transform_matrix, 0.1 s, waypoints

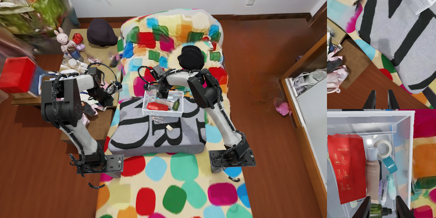R 418 13 104, 22 14 -96, 96 -19 19, 34. L 326 300 174, 12 -16 -98, -77 -64 1, 16. Camera -174 21 996, 48 -2 -88, -4 -100 0
right matrix: 0.152 0.964 0.219 0.418 0.972 -0.186 0.145 0.013 0.180 0.191 -0.965 0.104; gripper: 0.034
left matrix: 0.628 -0.769 0.116 0.326 -0.753 -0.639 -0.157 0.300 0.195 0.012 -0.981 0.174; gripper: 0.016

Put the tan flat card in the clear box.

right matrix: 0.343 0.919 0.193 0.347 0.920 -0.370 0.130 -0.002 0.190 0.133 -0.973 0.144
left matrix: 0.623 -0.774 0.114 0.325 -0.757 -0.634 -0.160 0.300 0.196 0.013 -0.980 0.174
